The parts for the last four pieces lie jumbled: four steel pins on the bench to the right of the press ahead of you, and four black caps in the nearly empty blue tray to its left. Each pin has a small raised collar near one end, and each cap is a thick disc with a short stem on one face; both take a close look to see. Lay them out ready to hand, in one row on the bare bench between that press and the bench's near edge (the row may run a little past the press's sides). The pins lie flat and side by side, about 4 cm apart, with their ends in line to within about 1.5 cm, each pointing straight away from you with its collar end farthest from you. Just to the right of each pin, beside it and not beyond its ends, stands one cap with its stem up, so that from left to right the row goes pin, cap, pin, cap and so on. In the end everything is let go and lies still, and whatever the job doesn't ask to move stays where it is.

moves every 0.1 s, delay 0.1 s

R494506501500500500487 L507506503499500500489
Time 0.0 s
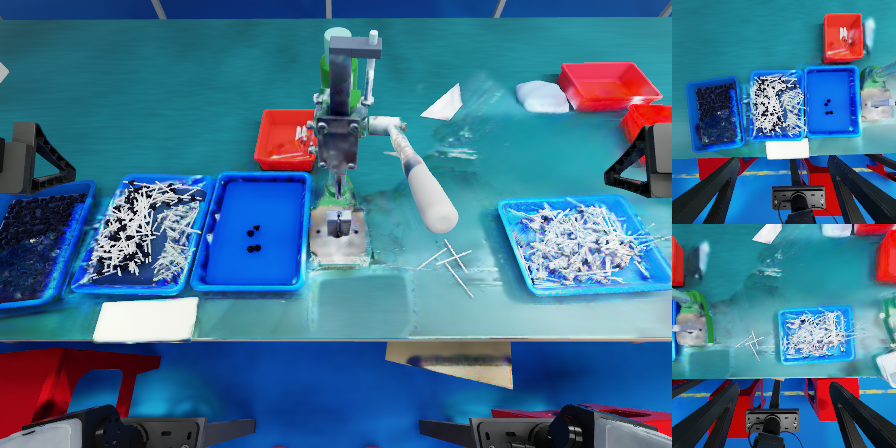C559 R589569309500590544600499501092 L412568309500589546600501499092

R489512501500499500487 L515511507498501500489
R482523502500498500481 L526526510491503500484
R476528501501498500487 L532537512483505500489
R473537500501497500481 L535553513474507502484
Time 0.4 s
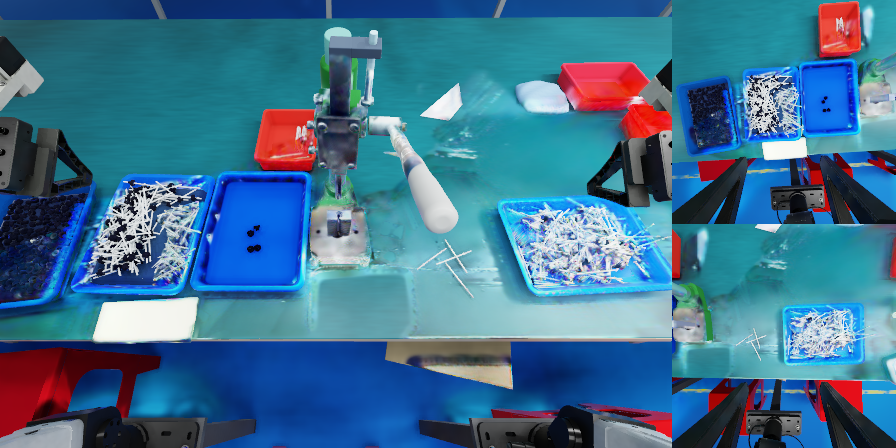C559 R585577310498591541600500504071 L418573311502592540600501494073

R473543500500496500487 L536562512468509504489
R474548499499495500481 L536563513468510507484
R474549499499495500487 L535560516470511508489
R474549499499494500481 L535555521476512508484
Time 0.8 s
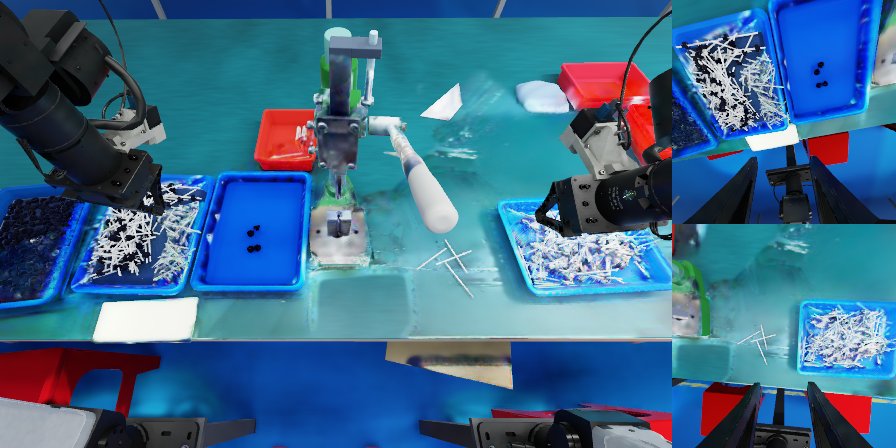C559 R575594311495592539599500512046 L431596314501600501598499479052

R474549500499493500486 L536554523479512508489
R475549501498492500493 L538553526487513506495
R474552501497491499500 L539554529494514504500
R476549501496491499500 L535545528499513502500
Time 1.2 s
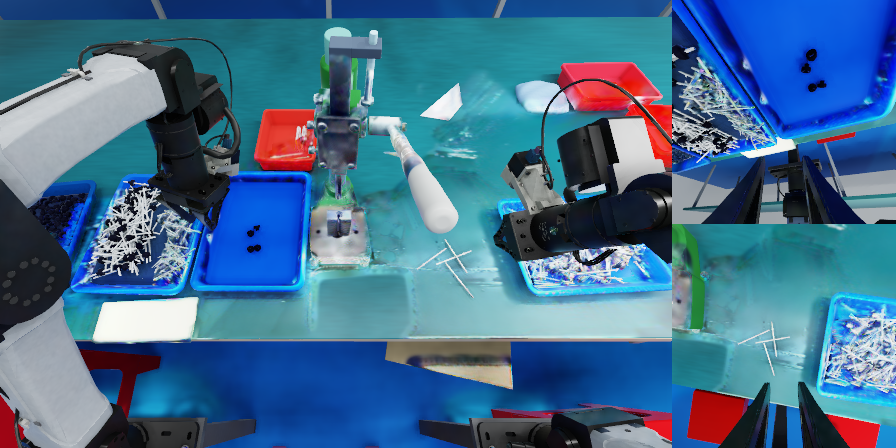C559 R566612311491593536597500522030 L443617320491596475593499464039

R479543499495491499500 L532538527502513501500
R486529500497493499500 L523526522503510500500
R489519501499494500500 L516517517503508500500
R493508502500496500500 L509507512502505500500
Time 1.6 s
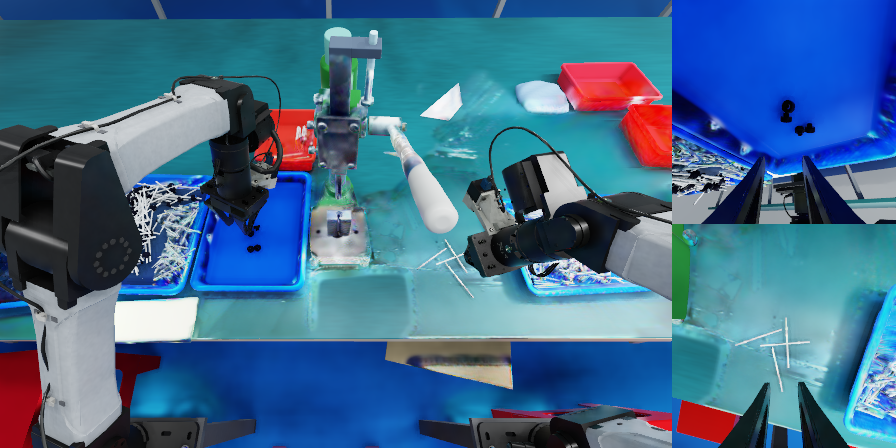C559 R561627311490595530595501530030 L452631326487596474588500453039

R495503502501497500500 L506502509502503500500
R496500502 L505500507502502500500
R497499502 L505500507
R497499502 L505500506
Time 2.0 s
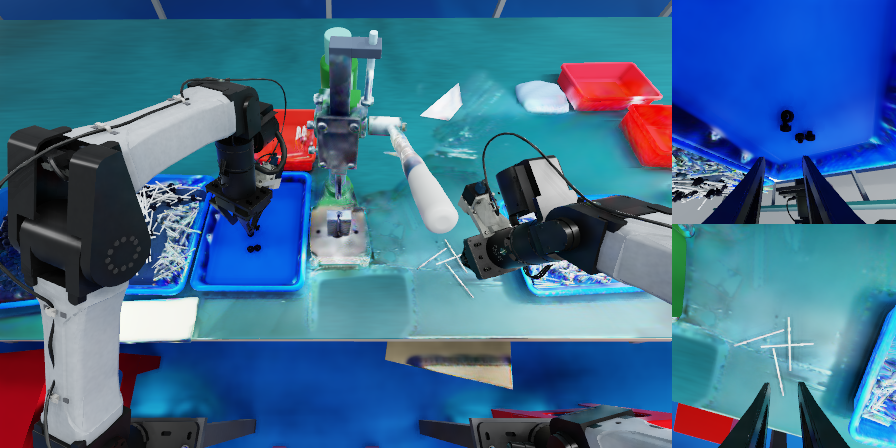C559 R560628311490595530595500532030 L453632328486596475587500451039

R497499502 L505500506
R497499502 L504500504
R498499501 L502500503
hold
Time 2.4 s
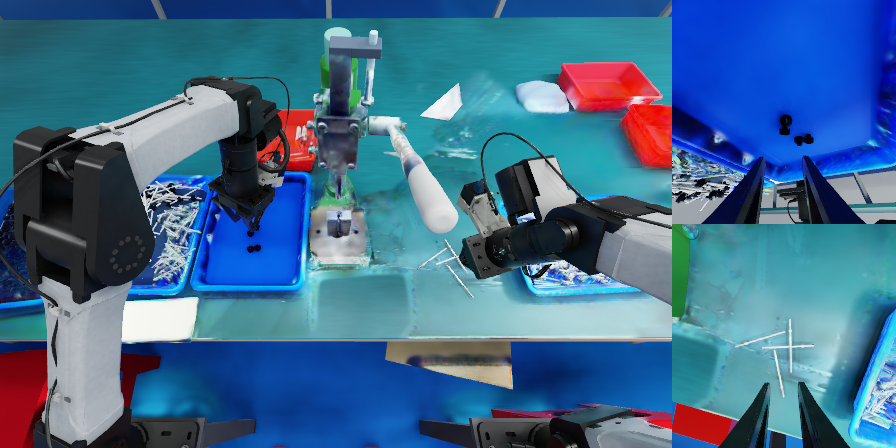C559 R560628311489595530594500533030 L454632329486596477587501450039

hold
hold
hold
L499504496498499500489
L498509492496499501489
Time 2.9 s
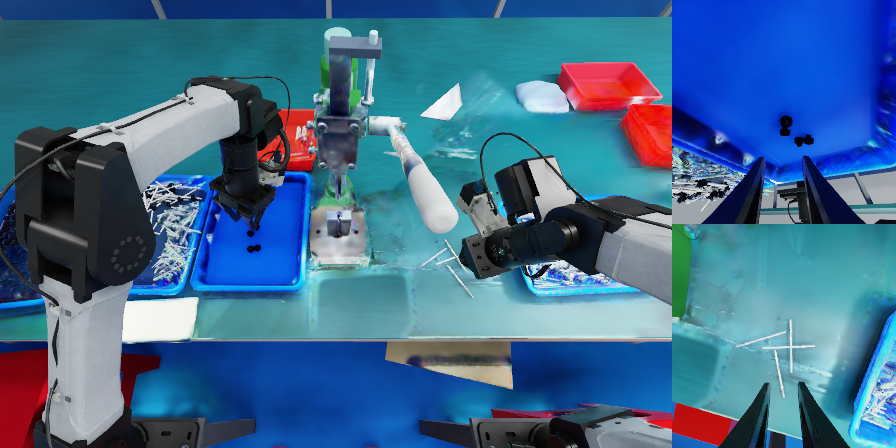C559 R559628311489595531594500533030 L454632329486596477587501450037

L497513492495499501495
L497517491494499502500
L497519491494499502500
L498520492494499502500
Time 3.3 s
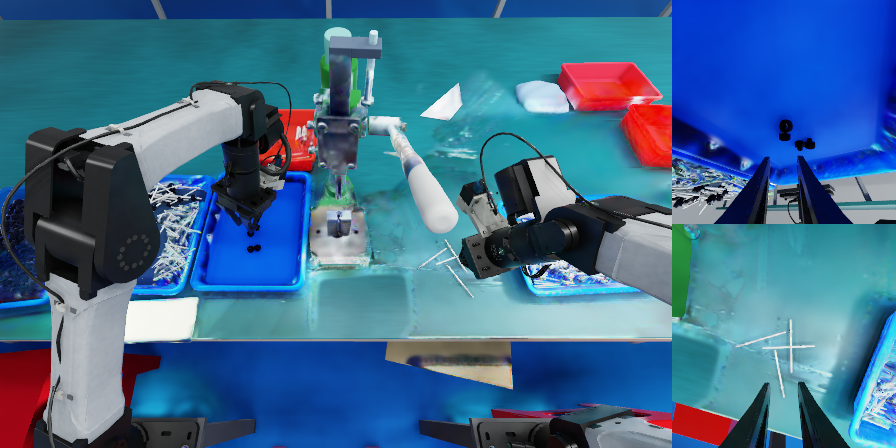C559 R559628311489595531594500533030 L454635329485596474587500450029

L498517493495499501500
L498515493495499501500
L498511494497499501500
L499509495
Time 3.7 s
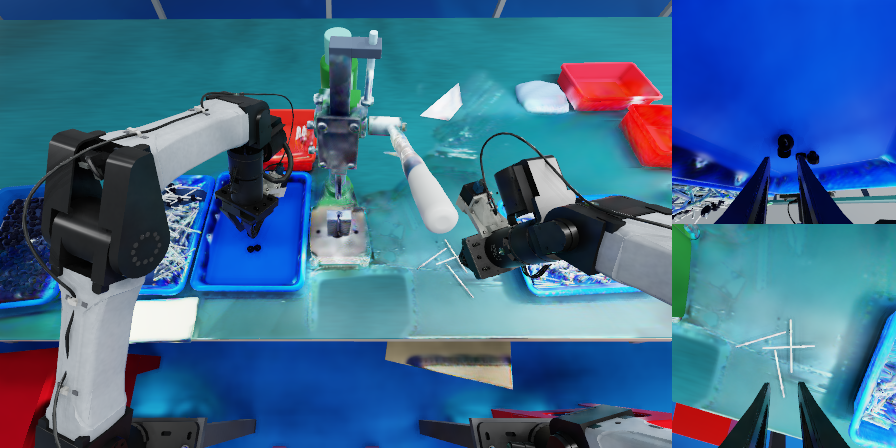C559 R559628311489595531594500533030 L454639328484594471587500450029

L499506495
L498506493497499501500
L498505493
L498505494
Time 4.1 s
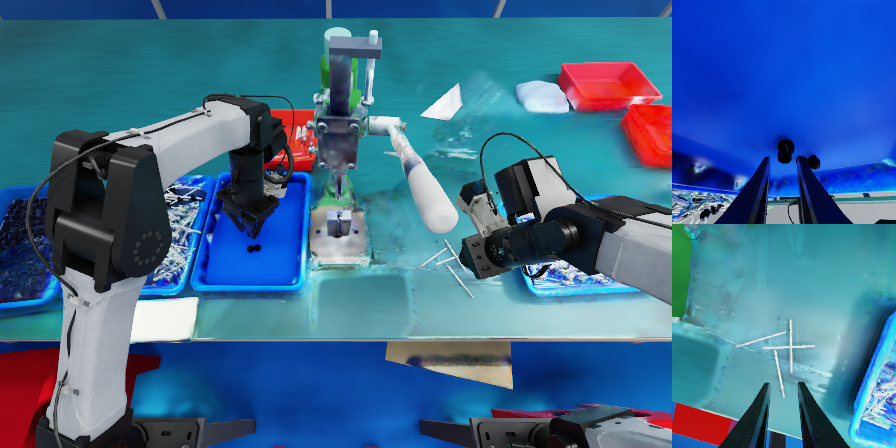C559 R559628311489595531594500533030 L454640329484594471587500450029

L498504494
L499504494
L499503494
L499503495
L499501498
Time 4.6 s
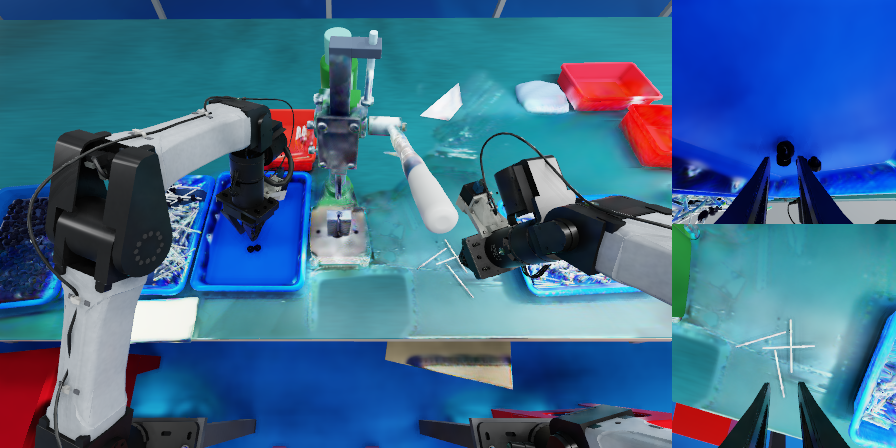C559 R559628311489595531594500533030 L454641327483594470587499450029

L500501499
hold
hold
L500500500500500500471
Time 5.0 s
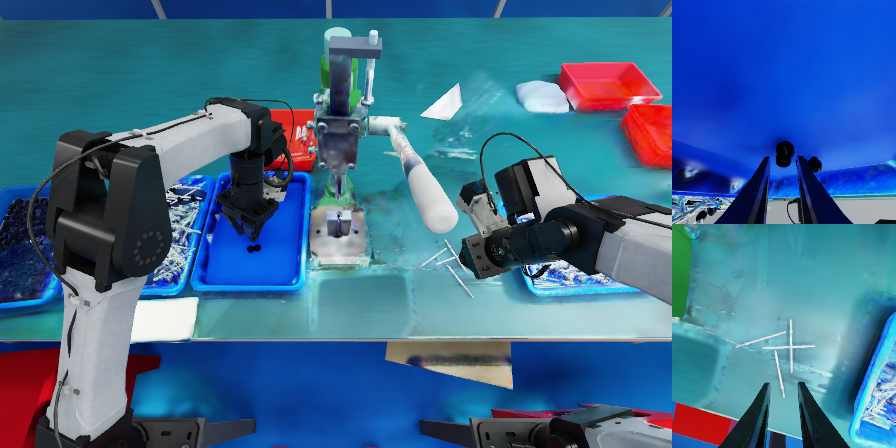C559 R559628311489595531594500533030 L454641327483594469587500451029

L500500500500500500471
L500500500500500500488
L500500500500500500488
L500500500500500500488
R499504507500500500495 L501490502503500498490
R498508514501499500495 L502479505506500497490
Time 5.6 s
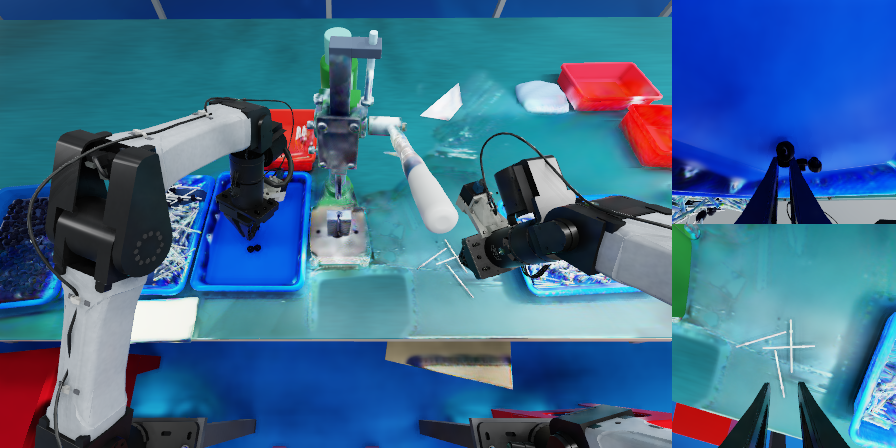C559 R559628311489594531594500533029 L454641327483594469587500451012

R498516525502499500500 L502466508510500496490
R498520533503499501500 L503454510513500495490
R499517528503499500500 L507454505516499493490
R500511520 L510462498517498491490
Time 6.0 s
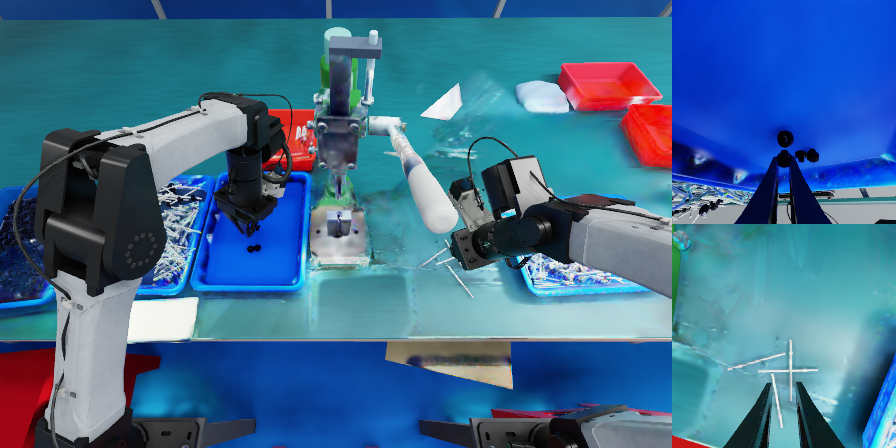C559 R557635318488594533594500535025 L454637328485595474587501451012

R502503512 L517472482519496489490
R503498510 L525478469520495487490
R503497508 L537478458523493484490
R503496508 L544477455526491482490
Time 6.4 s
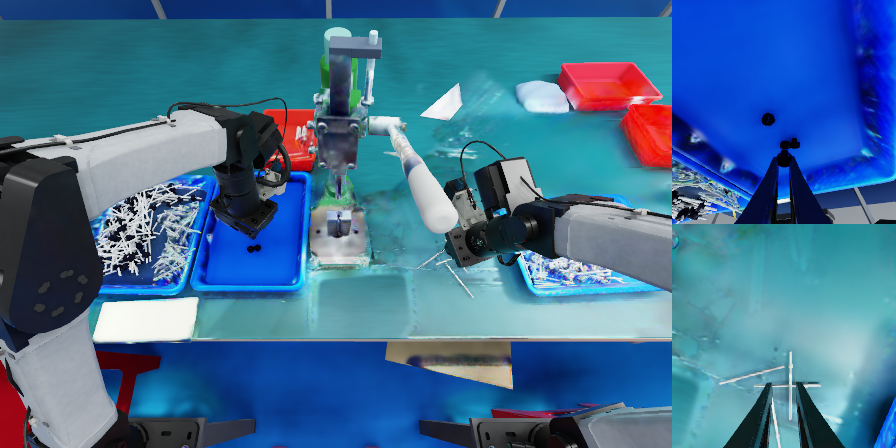C559 R557637320488594533593500536025 L459634323495600496588503453012

R503497508 L553479451529489481490
R503497507 L557483449530487480490
R503498505 L559487453530485481490
R502498503 L555489459531482483490
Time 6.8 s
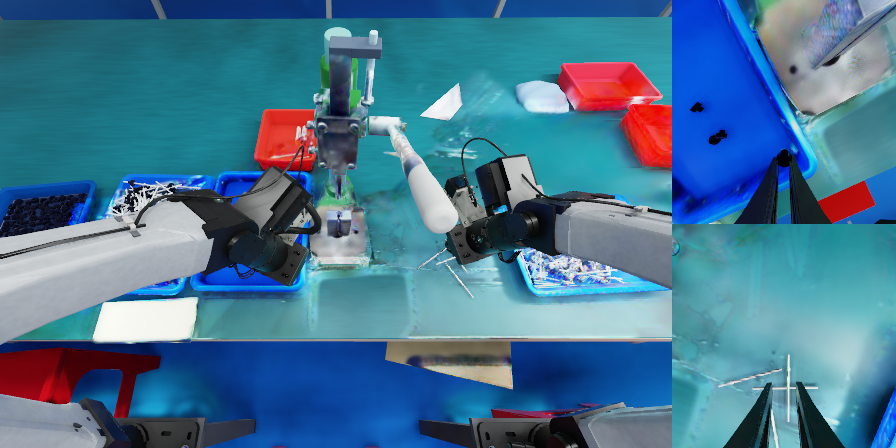C559 R557637322488593534594499535025 L481631306517594530589498455012

R501499502 L555491469533480484490
L555490476535479484490
L555493486538478485490
L552500492539478488490
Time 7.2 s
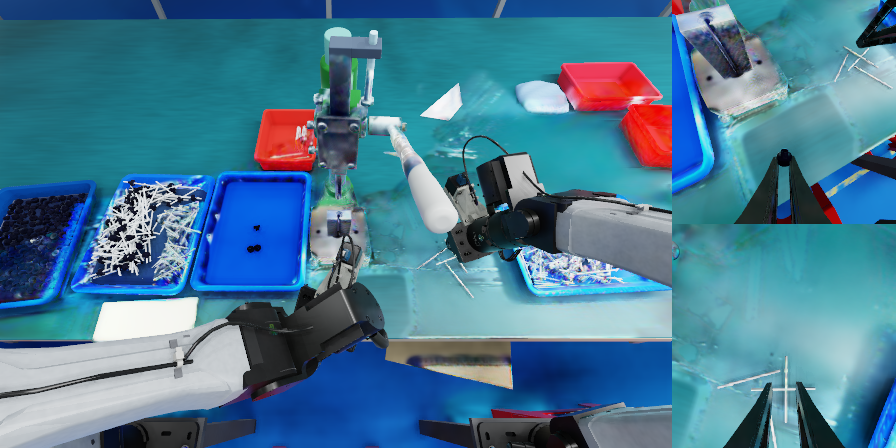C559 R557636322488593534594499535025 L507631291532573561592493461012

L543498501537481490490
L537489508535484489490
L520484512526487492490
L507487510518491498490
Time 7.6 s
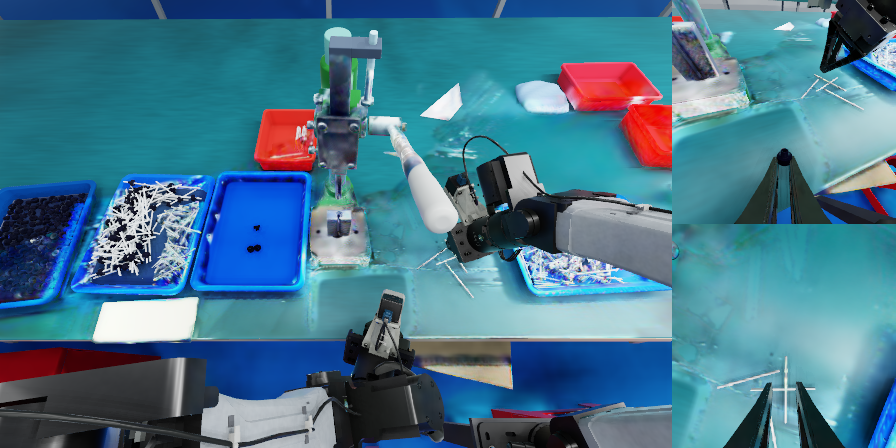C559 R557636322488593534594499535025 L524637288530544584595492470012

L502486508512494500490
L503485506508496500490
L504486504505497500490
L505487503504498500490
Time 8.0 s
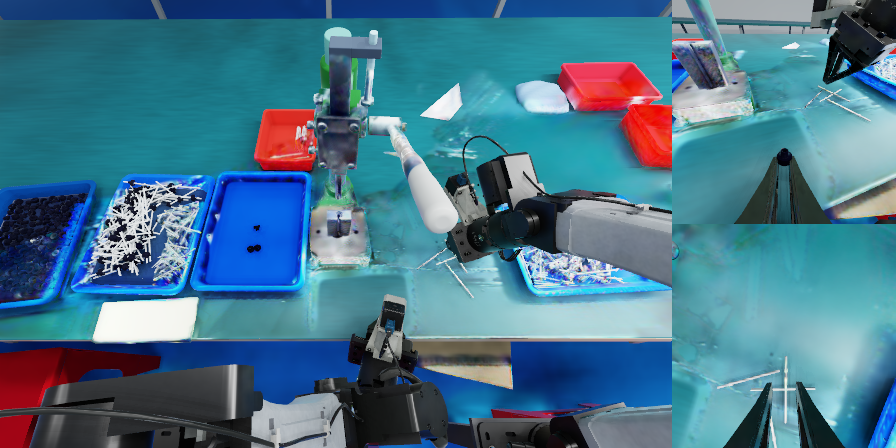C559 R557636322488593534594499535025 L523637289526535590596495474012

L506488502503499499490
L506489502503499499490
L504491501
L503493501
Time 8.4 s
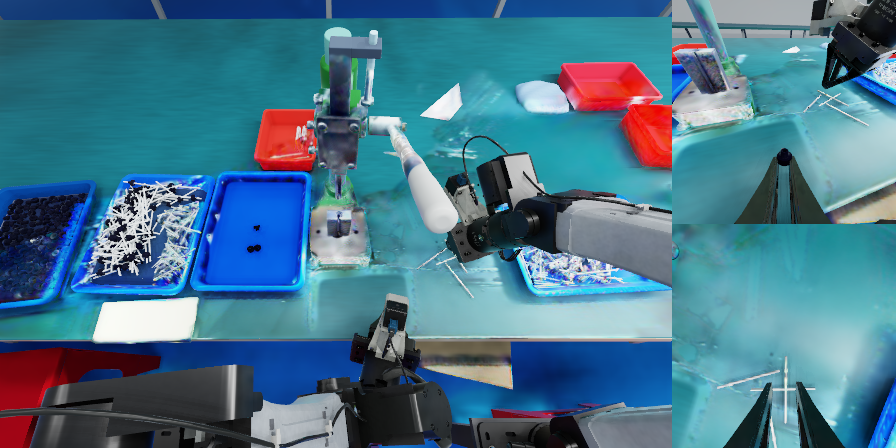C559 R557636322488593534594499535025 L524635290525533591597495475012

L501496501
L501497501
L501498500
L501498500
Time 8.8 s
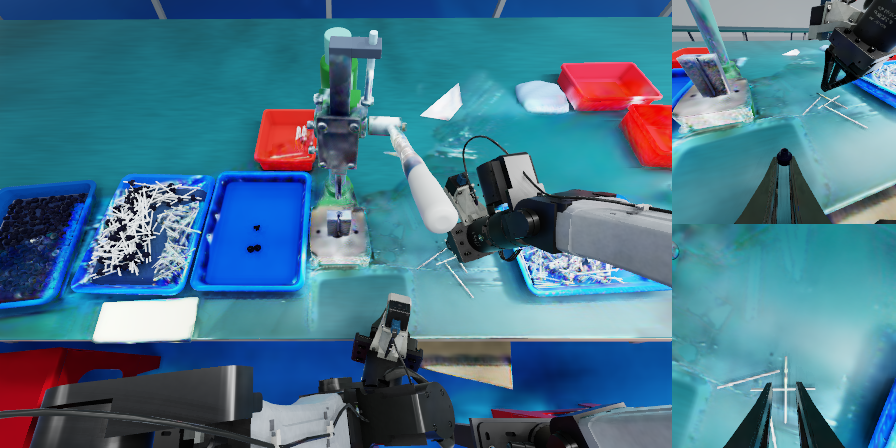C559 R557636322488593534594499535025 L525634290525532591597496475012

L501498500
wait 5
R502506499498500500491 L499504500499500502490
R504512498496500500491 L497510500499500504490
R503515498496500500500 L496515499499500505490
R500513499497499500500 L495519499499500505490
R498509500 L494521499499500506490
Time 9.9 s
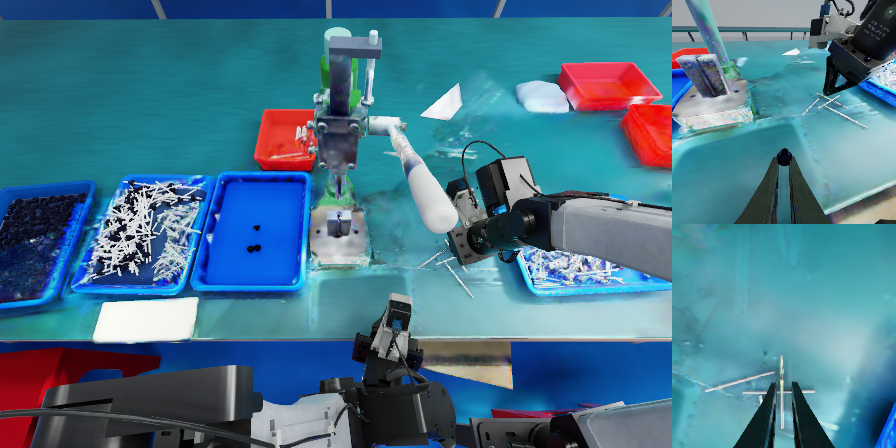C559 R559640322489595531594500534017 L525635290524533591597496475012

R498508500498499500500 L494521499499500506490
R498506500 L495517499499500505490
R498505500 L495515499499500505490
R498502501 L496512499499500504490
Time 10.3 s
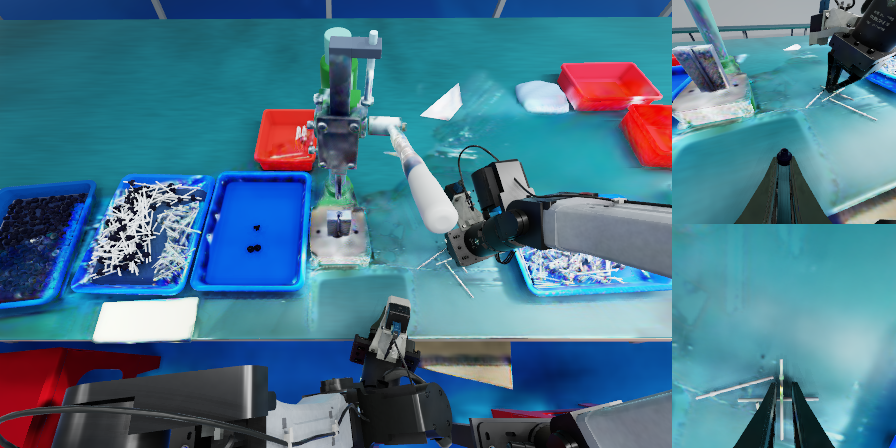C559 R559643322490595529594500534017 L524638290523534591597499475012

R498501500 L496511499499500503490
R498501500 L497511499499500503490
R498502500 L497511499499500503490
R498502500 L497511499
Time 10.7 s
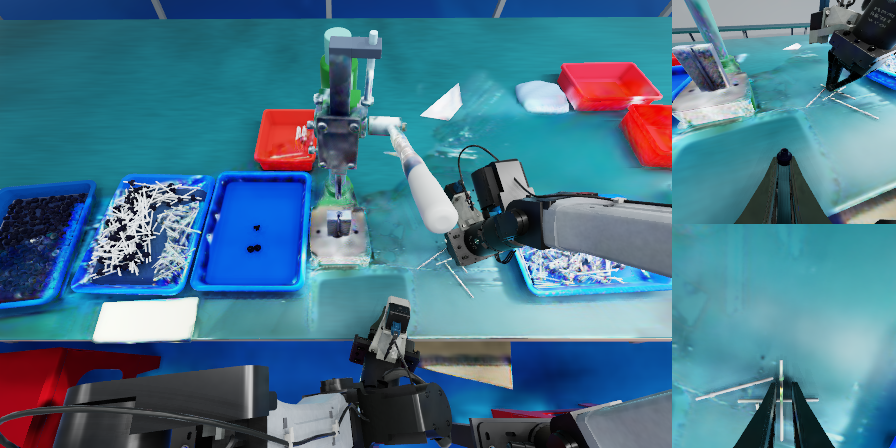C559 R559643322490595529594500534017 L524638290523534591597500475012

R498501499 L497509499
R498501499 L498505500
R499502499 L499502500
R499501499 L499502500
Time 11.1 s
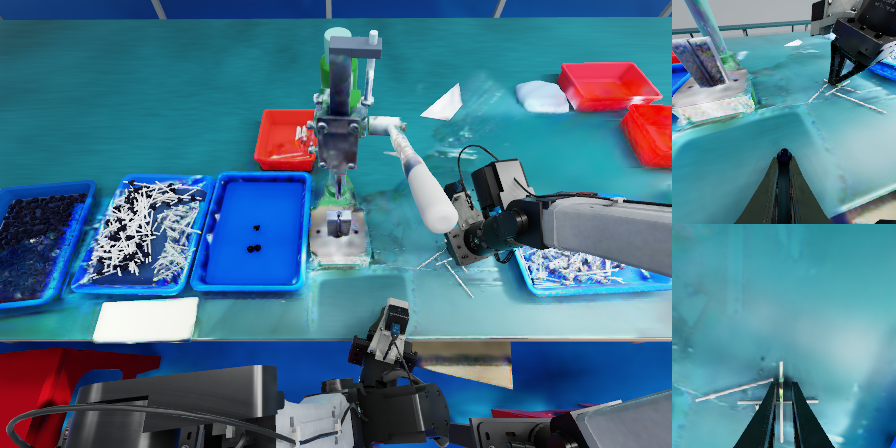C559 R559643322489595529594500534017 L523641290522535591597502475012

R499501498
R499501499
R500501499
hold
hold
R499501499
R500501499
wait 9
R500501499500500500483 L499500500500500500514
R500501499500500500483 L499500500500500500509
R501501498 L499500500500500500506
R501501499
